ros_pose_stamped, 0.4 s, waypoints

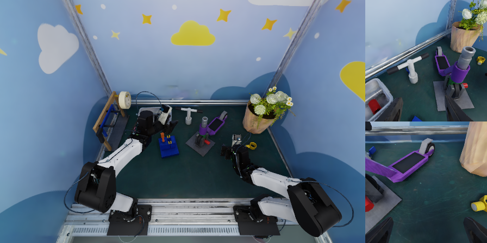R 326 -235 105, 89 -6 -45, -6 -100 1, 90. L 402 106 254, 70 -66 -27, -68 -73 0, 57. Camera -142 54 870, 65 0 -76, 0 -100 0
right_pose: {position: {x: 0.3257, y: -0.2347, z: 0.1050}, orientation: {x: 0.851, y: -0.023, z: 0.525, w: 0.021}}
right_gripper: {position: 0.0899}
left_pose: {position: {x: 0.4018, y: 0.1056, z: 0.2538}, orientation: {x: 0.741, y: -0.293, z: 0.561, w: 0.224}}
left_gripper: {position: 0.0571}

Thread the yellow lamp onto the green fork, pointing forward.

right_pose: {position: {x: 0.3288, y: -0.3930, z: 0.0638}, orientation: {x: 0.863, y: 0.059, z: 0.501, w: -0.032}}
right_gripper: {position: 0.0902}
left_gripper: {position: 0.0580}
